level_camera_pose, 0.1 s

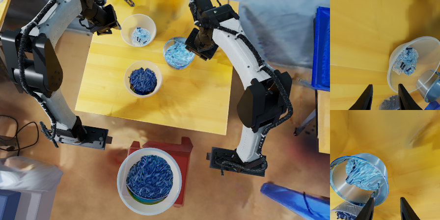R 129 748 347, -8 99 8, 86 11 -50, 37. L -178 760 445, 34 93 11, 90 -36 25, 38. Camera 849, 2 98 17, 100 -2 0
R532687337492599508586511450037 L456690361534593511590464525038

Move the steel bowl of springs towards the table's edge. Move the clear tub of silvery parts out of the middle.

R531689335493600504586508449037 L457691360535593508590464525037
